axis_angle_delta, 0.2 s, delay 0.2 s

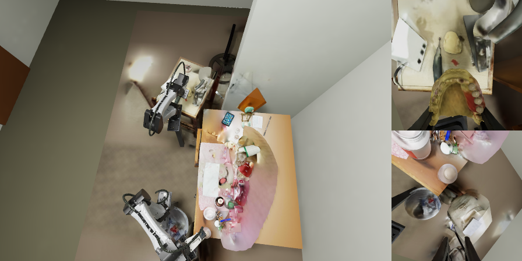R 192 -447 214, 34 -8 -94, 63 -72 29, 21. L 51 466 73, 10 41 -91, 95 -31 -3, 51. Camera 193 -210 1236, -3 33 -94, 100 8 0

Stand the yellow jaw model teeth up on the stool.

right rotation: 0.31 -0.89 0.33 0.1; gripper: 2.0
left position: -1.7 4.8 1.0; rotation: 0.44 -0.36 0.82 9.4; gripper: 4.5
